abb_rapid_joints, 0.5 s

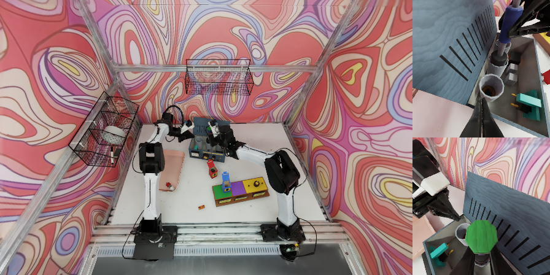R joints 35 119 83 13 0 0, 499 36 168, 77 52 -38, 56 -83 -1, 20. L joints -2 142 125 -54 57 69, 527 147 112, 15 -84 -52, -99 -16 -1, 0. Camera -121 64 886, 64 -1 -77, -1 -100 0
T_ROB_R: MoveAbsJ [34.8,118.7,83.4,12.8,0.1,0.4], vmax, fine, tool0;
T_ROB_R: g_MoveTo 19.8;
T_ROB_L: MoveAbsJ [-1.9,141.7,124.7,-54.2,57.1,69.1], vmax, fine, tool0;
T_ROB_L: g_MoveTo 0.0;

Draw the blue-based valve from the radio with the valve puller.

T_ROB_R: MoveAbsJ [34.9,115.0,95.3,-6.2,0.4,0.5], vmax, fine, tool0;
T_ROB_R: g_MoveTo 3.3;
T_ROB_L: MoveAbsJ [-1.9,141.6,124.1,-55.4,55.8,69.1], vmax, fine, tool0;
